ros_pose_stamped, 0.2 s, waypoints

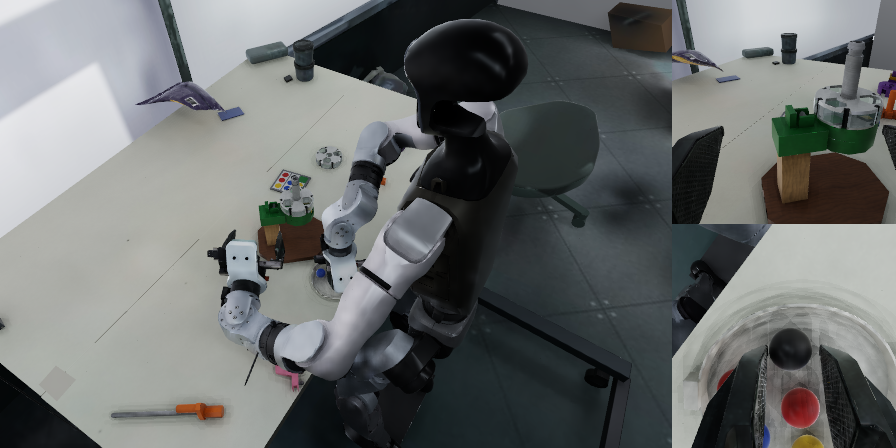R 148 78 22, -11 13 -99, 75 66 1, 23. L 286 153 178, 49 -87 2, -87 -49 0, 79. Camera -109 506 825, 34 -54 -77, -84 -53 0
right_pose: {position: {x: 0.1477, y: 0.0784, z: 0.0218}, orientation: {x: -0.411, y: -0.908, z: -0.038, w: 0.076}}
right_gripper: {position: 0.0226}
left_pose: {position: {x: 0.2858, y: 0.1526, z: 0.1784}, orientation: {x: 0.605, y: -0.354, z: 0.616, w: 0.359}}
left_gripper: {position: 0.0786}

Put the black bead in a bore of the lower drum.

right_pose: {position: {x: 0.1473, y: 0.0772, z: 0.0367}, orientation: {x: -0.413, y: -0.906, z: -0.043, w: 0.079}}
right_gripper: {position: 0.0075}
left_pose: {position: {x: 0.2859, y: 0.1528, z: 0.1780}, orientation: {x: 0.605, y: -0.354, z: 0.616, w: 0.359}}
left_gripper: {position: 0.0797}
